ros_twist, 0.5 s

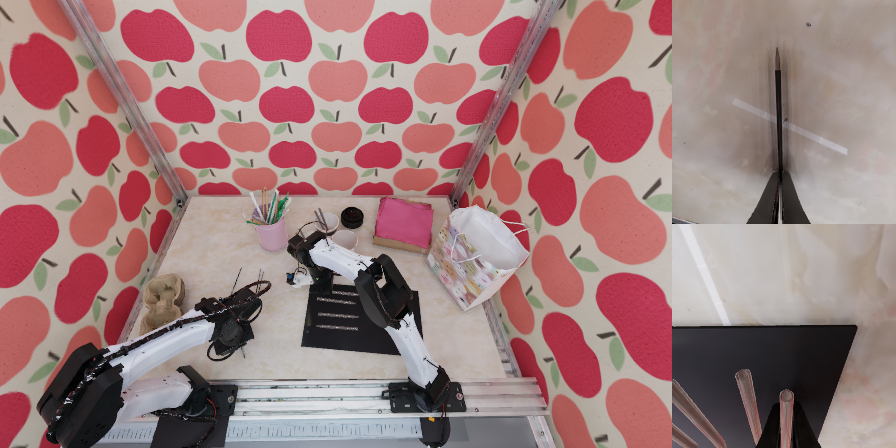R 303 -36 23, -3 -18 -98, 99 -12 -1, 7. L 142 220 17, 7 6 -100, 45 -90 -2, 2. Camera -114 -48 890, 63 -2 -78, -1 -100 1

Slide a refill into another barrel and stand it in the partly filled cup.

right_twist: {linear: {x: -0.036, y: 0.001, z: 0.163}, angular: {x: 0.93, y: 0.16, z: 0.54}}
right_gripper: {position: 0.000}
left_twist: {linear: {x: 0.000, y: -0.163, z: 0.222}, angular: {x: -0.90, y: 0.50, z: 0.07}}
left_gripper: {position: 0.000}
